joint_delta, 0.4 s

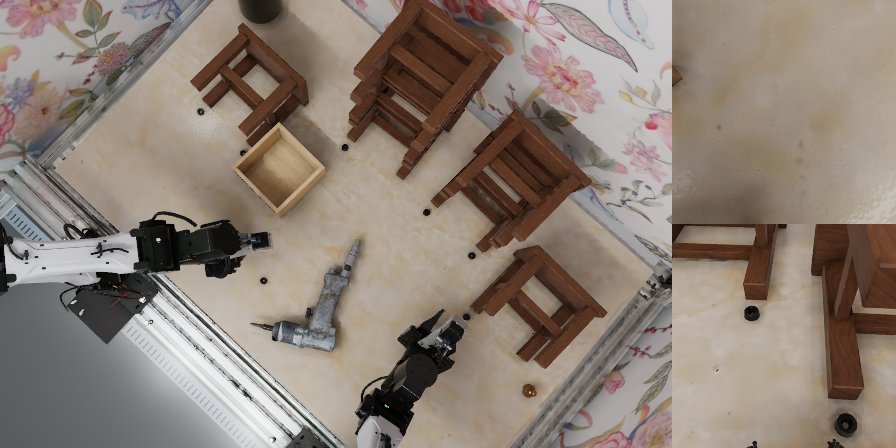R joints 9 90 23 39 7 3, 382 -270 64, 89 0 -46, 0 -100 1, 33. L joints -39 72 33 -22 0 1, 221 127 46, 38 -30 -88, -64 -77 -2, 14. Camera 277 -71 1146, 10 8 -99, 67 -74 0

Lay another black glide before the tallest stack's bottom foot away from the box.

R644396489332588576501 L500620647481475528494
